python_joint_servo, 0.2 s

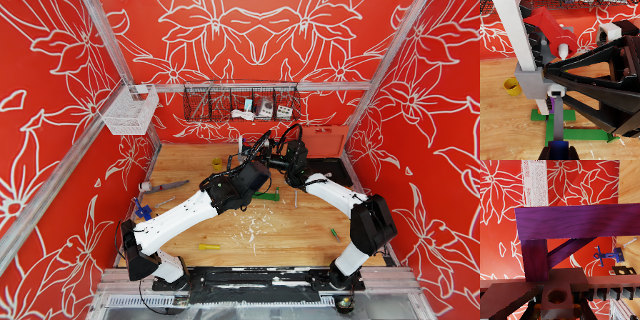R joints 29 97 70 23 -46 89, 369 34 310, 27 96 -4, -3 -3 -100, 32. L joints -58 84 88 -47 -44 -31, 294 44 316, 86 -9 -50, -11 -99 -2, 15. Camera -138 59 881, 65 1 -76, 0 -100 -1
right.servo_j([0.512, 1.686, 1.225, 0.403, -0.806, 1.554])
right.gripper.move(0.032)
left.servo_j([-1.006, 1.464, 1.530, -0.812, -0.760, -0.539])
left.gripper.move(0.015)

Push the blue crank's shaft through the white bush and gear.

right.gripper.move(0.000)
left.servo_j([-1.004, 1.449, 1.505, -0.788, -0.760, -0.534])
left.gripper.move(0.000)
